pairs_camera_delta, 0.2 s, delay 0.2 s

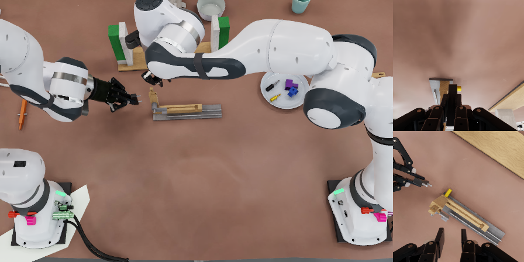R -105 -163 1187, 1 40 92, 79 -57 24, 28. L -236 -113 1321, 70 17 69, -17 -90 40, 14. Camera 1232, -1 -41 -91

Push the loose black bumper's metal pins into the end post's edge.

R: position x=-25 y=-11 z=-27 rotation rx=+0.1 ry=+7.4 rz=+15.6 grip=+1 | L: position x=+25 y=+12 z=-10 rotation rx=-0.2 ry=+1.9 rz=+5.7 grip=-14
